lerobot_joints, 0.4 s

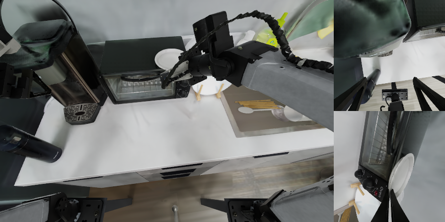R joints 30 101 89 -28 0 -90, 439 -56 414, 66 38 -65, 56 33 76, 6. L joints 12 78 98 -85 6 12, 275 349 483, 43 -2 -90, -2 -100 1, 93. Camera 54 -5 744, 53 0 -85, 0 -100 0
{"right_j1.pos": 30.0, "right_j2.pos": 101.1, "right_j3.pos": 88.6, "right_j4.pos": -27.8, "right_j5.pos": 0.4, "right_j6.pos": -90.2, "right_grip.pos": 6, "left_j1.pos": 11.7, "left_j2.pos": 78.1, "left_j3.pos": 97.6, "left_j4.pos": -84.8, "left_j5.pos": 6.0, "left_j6.pos": 11.5, "left_grip.pos": 100}

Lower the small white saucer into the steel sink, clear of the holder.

{"right_j1.pos": 30.0, "right_j2.pos": 100.0, "right_j3.pos": 96.5, "right_j4.pos": -37.8, "right_j5.pos": 0.3, "right_j6.pos": -90.2, "right_grip.pos": 0, "left_j1.pos": 11.7, "left_j2.pos": 78.1, "left_j3.pos": 97.6, "left_j4.pos": -84.8, "left_j5.pos": 6.0, "left_j6.pos": 11.5, "left_grip.pos": 100}
